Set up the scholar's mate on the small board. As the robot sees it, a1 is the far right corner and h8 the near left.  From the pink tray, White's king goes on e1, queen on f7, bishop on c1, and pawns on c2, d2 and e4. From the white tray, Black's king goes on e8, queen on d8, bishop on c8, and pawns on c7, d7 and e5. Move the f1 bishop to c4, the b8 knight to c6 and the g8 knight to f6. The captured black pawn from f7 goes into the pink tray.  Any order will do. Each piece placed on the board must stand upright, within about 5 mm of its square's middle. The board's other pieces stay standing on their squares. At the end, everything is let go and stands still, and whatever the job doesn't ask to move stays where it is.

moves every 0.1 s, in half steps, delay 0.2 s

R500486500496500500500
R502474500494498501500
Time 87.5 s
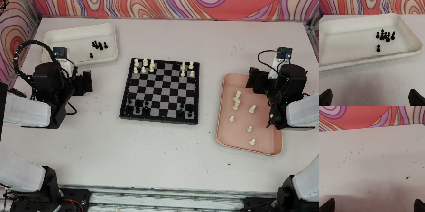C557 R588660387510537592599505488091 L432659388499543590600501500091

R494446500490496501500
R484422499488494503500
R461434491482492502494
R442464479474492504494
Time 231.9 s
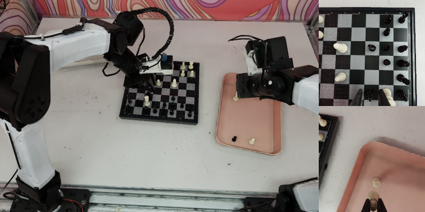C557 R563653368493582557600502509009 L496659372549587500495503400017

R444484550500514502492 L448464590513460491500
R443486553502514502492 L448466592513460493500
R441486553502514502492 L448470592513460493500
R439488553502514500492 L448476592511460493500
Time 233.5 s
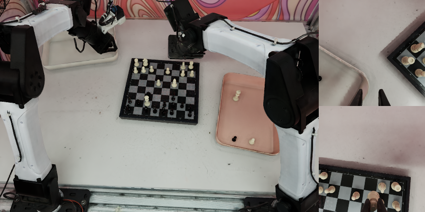C557 R519652401493582557600507501009 L461657414537586537568502427017

R500568502487508487492 L434492589510458499500
R500540502493508491492 L448490568510468499500
R500512500499506494492 L455492560508470499500
R498494502502506496492 L459494555508474501500
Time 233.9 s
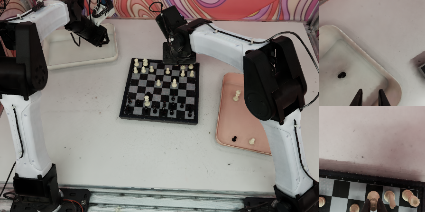C557 R517664402498587550600503499009 L453659424529586542580501441017

R498490504504504496492 L461496555508474501500
R498490504502504496492 L462498547508476501500
R500492502502504496492 L467500537506482500500
R500494502502504496492 L471498534508486501500
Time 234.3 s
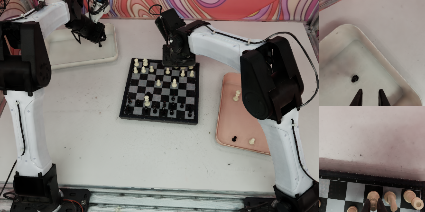C557 R517665402499587549600503498009 L449662430524586544587501450017

R502504498 L475496532508490501500
R504506498 L478496528508490501500
R502504500 L477494530508490501500
L477494530508492501500
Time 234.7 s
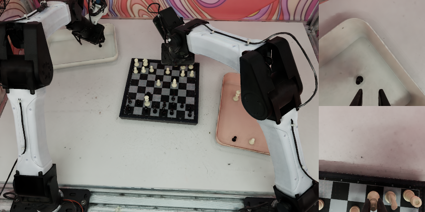C557 R517664403501587550600501497009 L447665431522587543589500454017

L477490530508492501500
L480488524510494501500
L480484520510494501500
L482482521510496501500
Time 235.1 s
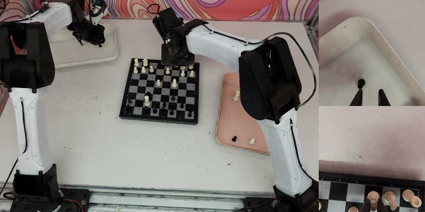C557 R517664403501587550600501496009 L447667433521588543590500456017

L482482521510496501500
L482482521510496501500
L484482519510496501500
L491484517508498501500
L497486512506498500500
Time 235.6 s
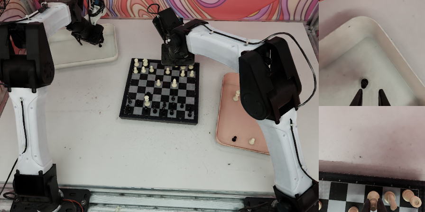C557 R517664403501587550600501496009 L445667433520587544591500458017

L501488508
L502492504
L502494502
L502496500
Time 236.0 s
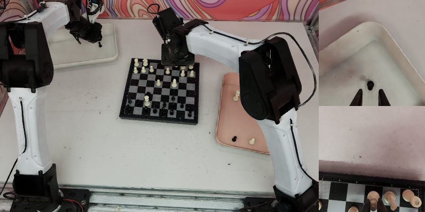C557 R517664403501587550600501496009 L444666435520586546591502459017

L502496500
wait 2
R500504500 L500510500
R500510500 L500520500498502500500
R500510500 L498522500
R500512500498500500492 L498530498496500502500
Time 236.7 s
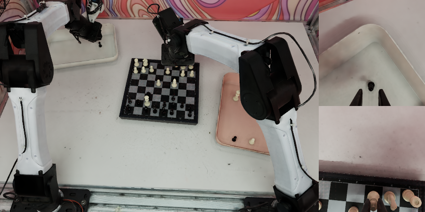C557 R517664403501587550600501496009 L444665435520586547591502459017

R500514498 L500538498494502501500
R500514498 L498544496492502501500
R500512500 L500544496492502501500
R500510500 L500536496494500500500
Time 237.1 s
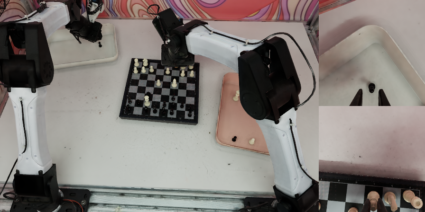C557 R517665403502587550600500496009 L444667436519586547591502459017

R498510500 L500530498
R498508500 L500530498496502500500
R500508500 L498532496
R500506500 L499532494494502500500
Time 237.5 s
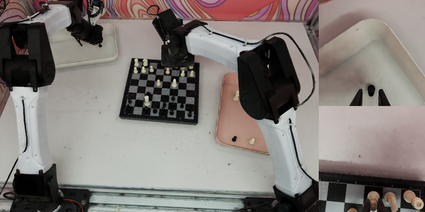C557 R517666403502587549600500496009 L444669436519587546591501459017

R498506500 L499528494
R500506500 L498522496
R500506500 L498522496
R500506498 L500522496
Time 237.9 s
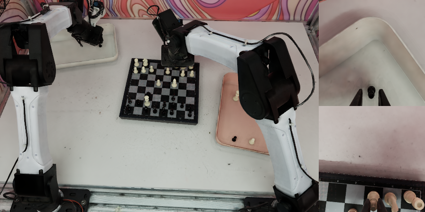C557 R517666403502587549600500496009 L444671436519587545591501459017

R500506496 L500518496
R500506496 L500512496
R502504496 L500504498
R500502498
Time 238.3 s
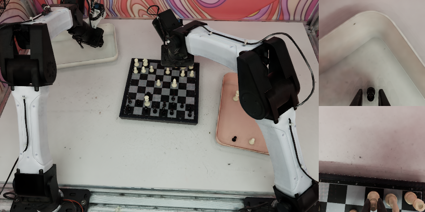C557 R517666403502587550600500496009 L444673435519588544591501459017

hold
hold
hold
hold
